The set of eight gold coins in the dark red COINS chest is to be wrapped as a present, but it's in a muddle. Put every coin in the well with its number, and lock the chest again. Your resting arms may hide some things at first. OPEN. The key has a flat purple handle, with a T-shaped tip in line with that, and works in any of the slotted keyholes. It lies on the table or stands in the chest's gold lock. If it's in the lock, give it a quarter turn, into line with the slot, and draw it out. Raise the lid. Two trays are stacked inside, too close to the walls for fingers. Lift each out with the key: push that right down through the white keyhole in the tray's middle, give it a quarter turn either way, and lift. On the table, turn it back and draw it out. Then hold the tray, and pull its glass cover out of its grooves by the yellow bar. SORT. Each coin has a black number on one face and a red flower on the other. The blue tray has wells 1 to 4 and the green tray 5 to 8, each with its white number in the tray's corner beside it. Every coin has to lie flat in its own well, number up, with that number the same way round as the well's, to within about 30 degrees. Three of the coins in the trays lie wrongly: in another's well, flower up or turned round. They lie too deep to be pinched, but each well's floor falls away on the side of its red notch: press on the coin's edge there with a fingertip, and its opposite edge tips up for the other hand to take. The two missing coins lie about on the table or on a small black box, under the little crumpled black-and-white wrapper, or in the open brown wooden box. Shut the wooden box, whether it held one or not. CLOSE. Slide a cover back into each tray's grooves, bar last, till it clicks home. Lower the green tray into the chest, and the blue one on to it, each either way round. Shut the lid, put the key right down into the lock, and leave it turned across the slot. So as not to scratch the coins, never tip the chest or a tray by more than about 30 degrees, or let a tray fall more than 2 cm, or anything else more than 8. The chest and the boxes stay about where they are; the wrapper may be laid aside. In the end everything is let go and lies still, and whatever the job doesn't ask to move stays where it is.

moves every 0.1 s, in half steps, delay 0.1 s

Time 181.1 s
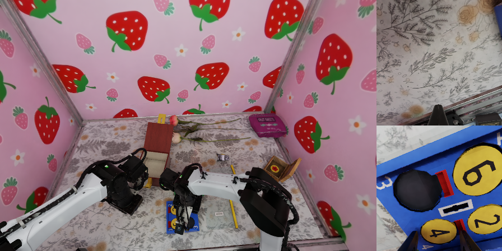C547 R506695314502600500404501526046 L452676306501600500589499455000

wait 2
R500472500
R500444500
R500444500
R498452502
R504468498
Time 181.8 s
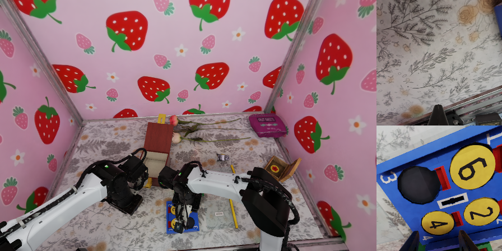C547 R506692314503600499404503526046 L452676306501600500589499455000

R502474498
R498474500
R498476502
R496478504
R496484502
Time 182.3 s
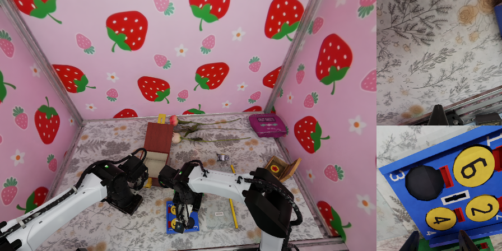C547 R506689314502600500404502526046 L452676306501600500589499455000

R498492502
hold
hold
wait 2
R496500494497536514500
R495500488494570526500
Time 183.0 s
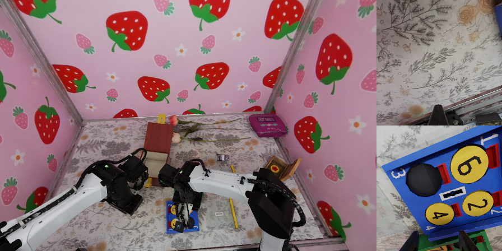C547 R506688313500600500405500533046 L452676306501600500589499455000

R494502479487600537493
R488504477479614542493
R479504482471622544493
R473504484464624545500
R469502484458624547494
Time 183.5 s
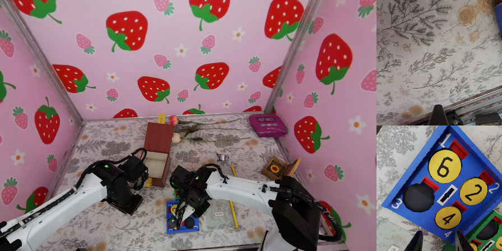C547 R508688308478598497448491585035 L452676306501600500589499455000

R469500482452622548500
R465496483446620548494 L531510494500488498500
R461492485440618550500 L561520487500476496500
R461490487432614549495 L588530483501464492500
R461488487428612551500 L596534483501456490500
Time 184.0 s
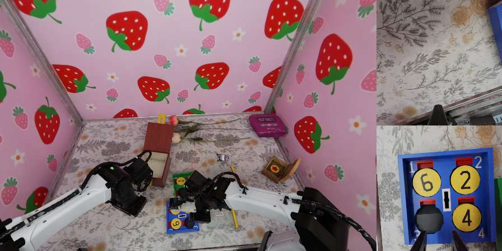C547 R508689302454588493518517597027 L461679303501600500592499462000

R461486487422606550494 L597536485501448488500
R461482487418602550500 L597536485501446488500
R459478489414596550494 L599536486499446488500
R459474491410592551500 L601534486499446486500
R460476495406586551495 L593542491499446486500
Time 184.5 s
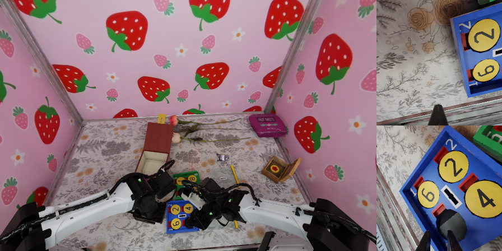C547 R506690298434575491559558556019 L477686299504600500599496484000

R462478501402582553500 L585550494501446484500
R463472507431558543500 L556538500501458486500
R465468509461532535500 L532522502501472490500
R467462512486512527500 L510510501500484494500
R477472508496504522500 L502508498498492498500
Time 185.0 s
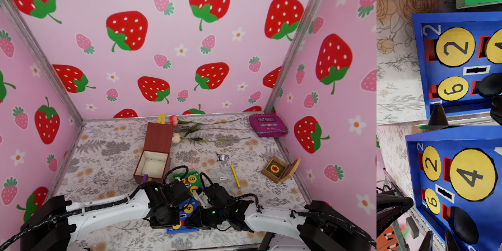C547 R503690298420559491559580504016 L488691299511599503599489505000

R486482505499500516500 L498508496
R488486505503498514500 L496510496
R490490505503498510500 L494508496
R492490505505498508500 L494508496
R492490505506498506500 L498504498
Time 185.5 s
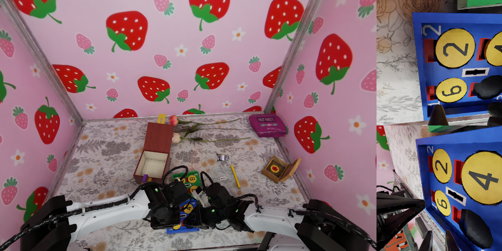C547 R502688298417555490555583502016 L488692298511599502599489507000

R496492504506500504500
hold
hold
hold
hold
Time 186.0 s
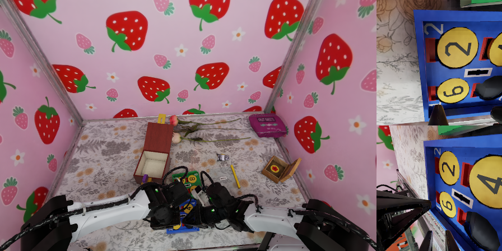C547 R501687298416554491554584503016 L488693298510599501599490507000

R496506504 L504502506
R491512507 L505504510
R487518511 L507512511
R487520511 L507516509
R487512511 L507514509
R489502511 L504516506
R491498507 L500518504
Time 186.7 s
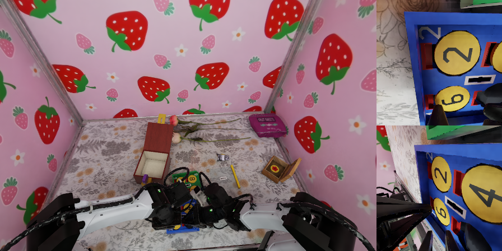C547 R500691299416554491554584502016 L489695299510599501599490507000

R494498506 L498518504
R494500506 L498518504
R496500504 L498518504
R496500504 L496518504
R496498502 L496514502
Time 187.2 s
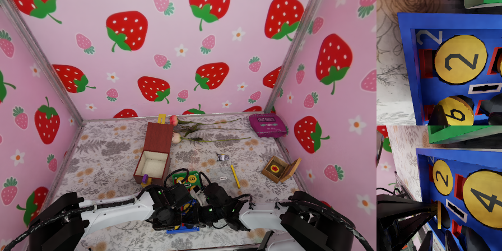C547 R500691300416554492554584503016 L489698299511599502599489507000

R496498502 L496514502
R496496502 L496514502
R496496502 L496512502
R496496502 L496512502
L498512502
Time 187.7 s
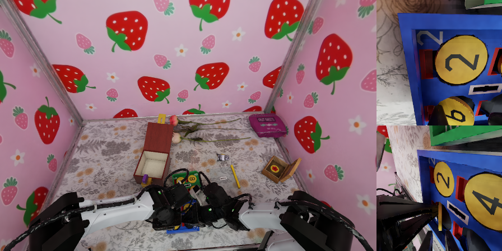C547 R499690300416554492554584503016 L488698299511599502599489507000

L496512502
L498512502
L498512502
L500512502
L500510502
L500510502
L500510502
L500510502
L500510502
L500510502
L500512502
R494506498 L500510502
R490510495 L500510502
R486510497 L500510502
R484506501 L500512502
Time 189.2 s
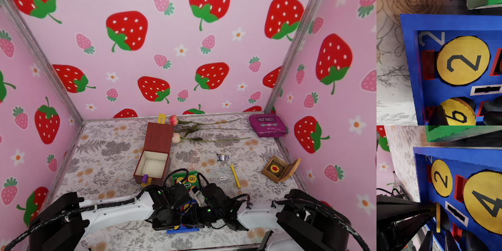C547 R498693299417555490555583502016 L488698299511599502599489507000

R482502503 L500510502
R482502503 L500510502
R484498505 L500510502
R490498505 L500510502
R496496506 L500510502
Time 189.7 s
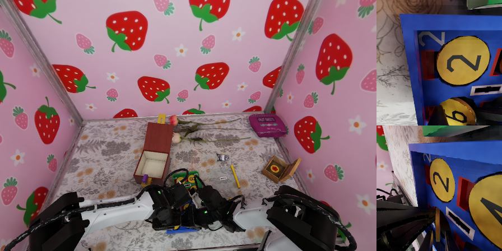C547 R496694299417555491555584503016 L488698299511599502599489507000

R498496506 L500510502
R498496504 L500510502
R498496504 L500510502
R498496504 L500510502
L500510502
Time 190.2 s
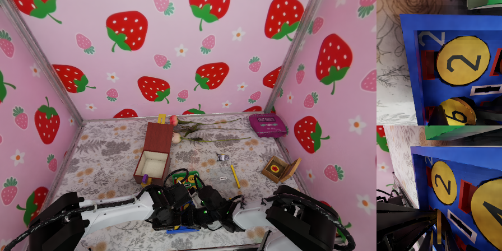C547 R495693299416554492554584503016 L488698299511599502599489507000

L500510502
L500510502
L498512502
L500510502
L500510502
L500510502
R502500500500498500485 L500510502
R502500500500498500485 L500510502
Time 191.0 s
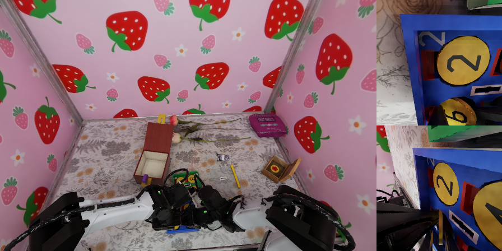C547 R495693299416554492554584503005 L488698299511599502599489507000

L500510502
L500510502
L500510502
L500510502
L500510502
L500510502
L500510502
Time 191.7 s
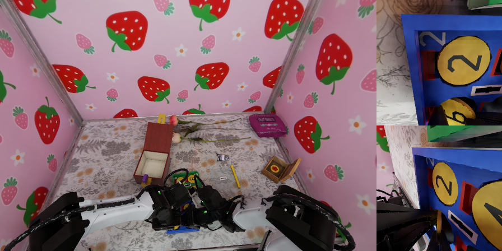C547 R495693299417554492554584504004 L488698299510599502599489507000

L500510502
L500510502
L500510502
L500510502
L500510502
L500510502
L500510502
L500510502
L500510502
L500510502
L500502502
L500494500
L500480500
L500464500
R500492498 L500440500
